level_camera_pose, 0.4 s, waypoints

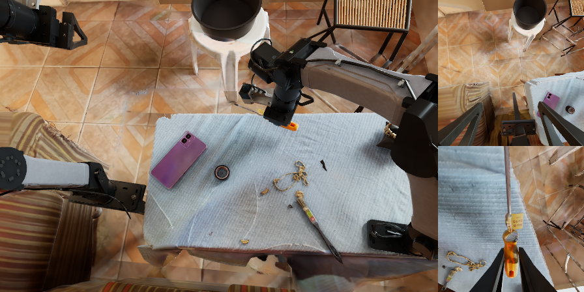R 109 660 336, -1 100 2, 44 -1 90, 23. L -374 410 425, 10 88 46, 98 -1 -20, 92. Camera 715, -8 93 37, 100 9 0
R527665334499600502544499590023 L406603356510588546598499480092

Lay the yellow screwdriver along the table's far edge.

R525670334501600499531500595000
